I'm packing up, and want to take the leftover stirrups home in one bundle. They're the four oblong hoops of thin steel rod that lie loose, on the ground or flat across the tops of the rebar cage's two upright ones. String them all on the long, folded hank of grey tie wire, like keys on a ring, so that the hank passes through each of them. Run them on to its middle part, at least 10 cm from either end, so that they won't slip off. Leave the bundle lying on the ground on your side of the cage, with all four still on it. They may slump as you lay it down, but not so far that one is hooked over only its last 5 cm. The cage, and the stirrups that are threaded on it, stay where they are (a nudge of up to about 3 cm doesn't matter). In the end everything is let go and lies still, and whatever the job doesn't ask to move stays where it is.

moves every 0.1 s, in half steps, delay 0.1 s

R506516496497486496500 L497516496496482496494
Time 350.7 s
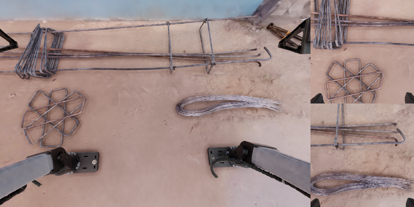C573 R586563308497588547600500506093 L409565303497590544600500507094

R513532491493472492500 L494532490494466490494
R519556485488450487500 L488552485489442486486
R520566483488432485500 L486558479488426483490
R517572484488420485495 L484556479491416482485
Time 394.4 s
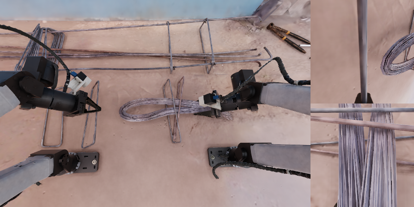C573 R541632284418557496495500600041 L452620280563578499578437506006

L507488504504500496496
L503492504
L501496503
hold
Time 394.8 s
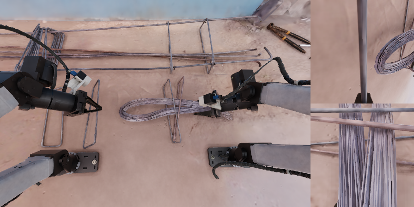C573 R541632284418557496495500600041 L453618280565576500576435505006

hold
L523500503500500487496
L546502503502500474496
L572504500500500460496
L584508497498498450496
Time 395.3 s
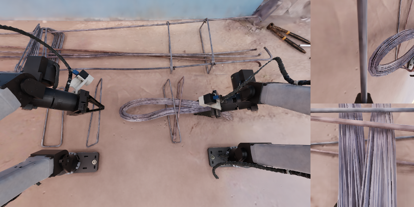C573 R541632284418557496495500600041 L458619280571570500570429502006

L588502504497496456496
L589496511500494464496
L589492520503494477496
L584490524504492484496
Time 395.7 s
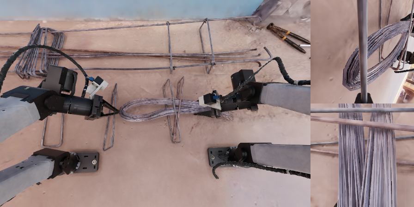C573 R541632284418557496495500600041 L472621277582558497558418503006

L584486529502490492496
L585488531504488497496
L590492534502486505496
L594492540502484510496
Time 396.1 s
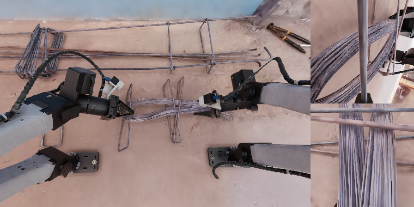C573 R541632284418557496495500600041 L486619276583555494556417502006

L597484551504482509496
L601480557509480509496
L596484555508480506496
L591490550507482504496
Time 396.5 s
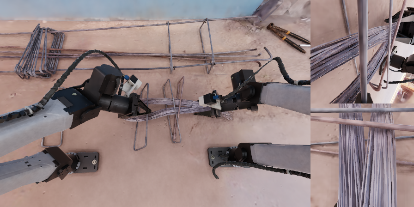C573 R541632284418557496495500600041 L502617278580560493560420503006

L577494548508482502496
L571496545509484500496
L564496541510486498496
L563496540509486496496
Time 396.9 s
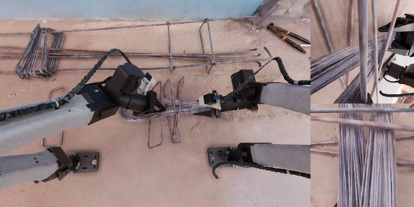C573 R541632284418557496495500600041 L513618280578562495562422505006

L544496538509488496496
L527492536509488496496
L515490532509490496514
L513490531509490496512
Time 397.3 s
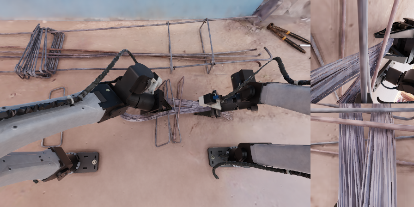C573 R541632284418557496495500600041 L517619281578562496563422506007

L512490529511490496510
L512490529511492496500
L511492523509492496500
L504502515505496498500
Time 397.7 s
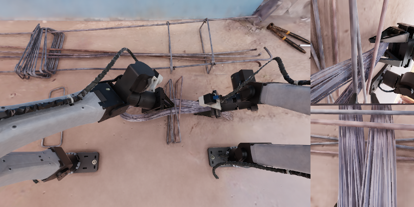C573 R541632284418557496495500600041 L518616284580560500560420504017

L497512505
L496514500
L495510497
L495508497
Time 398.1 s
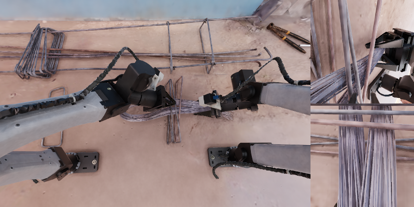C573 R541632284418557496495500600041 L519617286580560502560420504017

L496508496
L496508496
L496508496
L496508496
L496506494
L496506494
L497504496
L497504496
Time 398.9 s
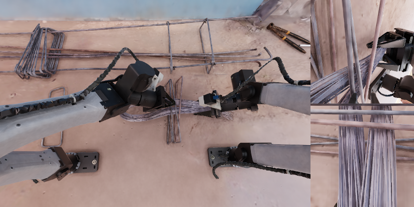C573 R541632284418557496495500600041 L519617285580560502560420504017

L497502496
L497502496
L497502496
L497502496
L497502496
L497502496
L497502496
L497502496
L481482497
L466462496
L441438493498500504500
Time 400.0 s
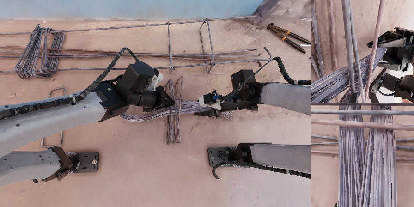C573 R541632284418557496495500600041 L517617284579562500562422505017

L429410498
L406412495504500506505
L389428489504500515505
L368456483501502530505
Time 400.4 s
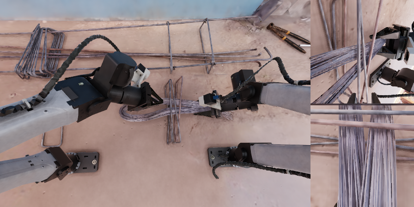C573 R541632284418557496495500600041 L502607284576565502565424507021

L353476476498502539500
L341490469497504546500
L333500463497504550500
L328502463499506551500
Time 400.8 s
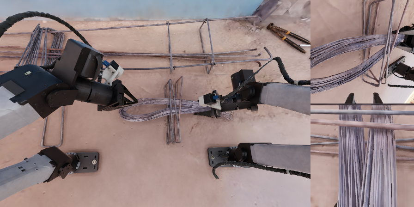C573 R541632284418557496495500600041 L478606281562579502578438511023

L327500462500506554500
L327498462500508554505
L327496462500510554505
L327496462499510555505
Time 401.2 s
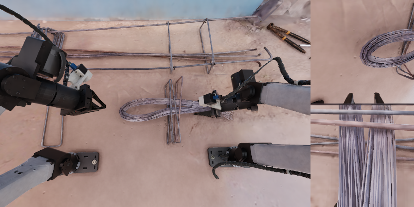C573 R541632284418557496495500600041 L452607278541591501590459515028

L327496462499512555500
L326498464500514558500
L325496466500514558500
L351522472499514551500
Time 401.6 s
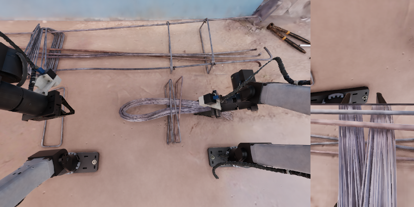C573 R541632284418557496495500600041 L429609273521598498596479517030

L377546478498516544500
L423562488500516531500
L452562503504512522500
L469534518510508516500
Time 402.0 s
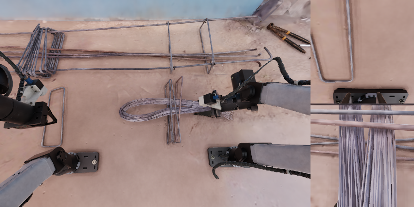C573 R541632284418557496495500600041 L413619267505600492599496512030

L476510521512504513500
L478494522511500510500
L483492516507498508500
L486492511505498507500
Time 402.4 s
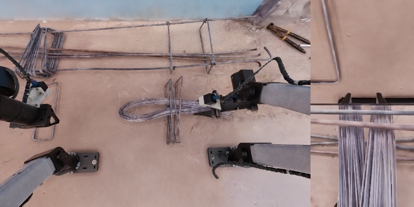C573 R541632284418557496495500600041 L411621268502600495599498510030

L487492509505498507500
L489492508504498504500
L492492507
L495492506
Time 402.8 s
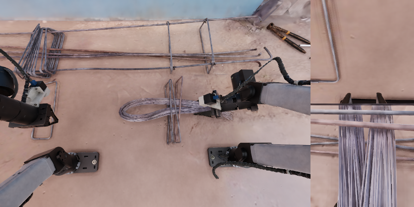C573 R541632284418557496495500600041 L410621269501600496599500511030

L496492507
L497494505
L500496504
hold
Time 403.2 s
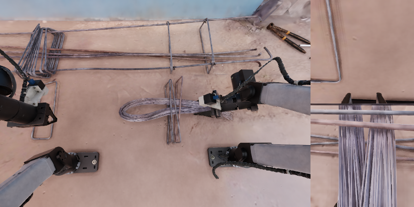C573 R541632284418557496495500600041 L410621269500600497599500511030

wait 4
L485512517500500500505
L468524533500500500505
L445542555500500500506
L433552571
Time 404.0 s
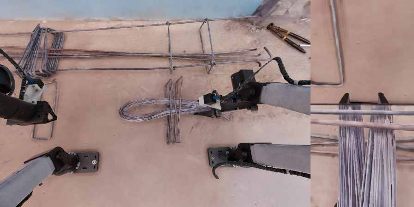C573 R541632284418557496495500600041 L406623273501600496599500512036

L437550571
L446546563505504503500
L466538541507504504500
L481536524
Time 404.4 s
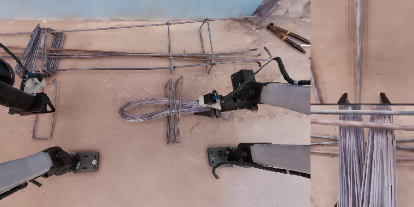C573 R541632284418557496495500600041 L398631282501600496599500512037

L490536511
L497544501
L503548490
L504548488495500497500
